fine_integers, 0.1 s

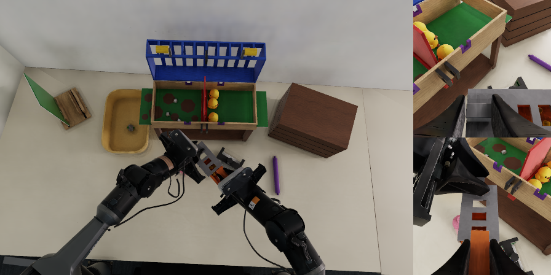R 304 -67 278, 55 54 -64, 70 -72 0, 16. L 379 7 251, 53 -55 -65, -72 -69 -1, 22. Camera 195 -3 1002, 28 -2 -96, 5 -100 3
30406,-6715,27754,-23991,-9690,-11211,1577,37925,666,25055,23809,-10175,11060,2155

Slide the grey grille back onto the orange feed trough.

30412,-6724,27760,-23993,-9686,-11209,0,36734,-491,25042,23804,-10059,11103,0
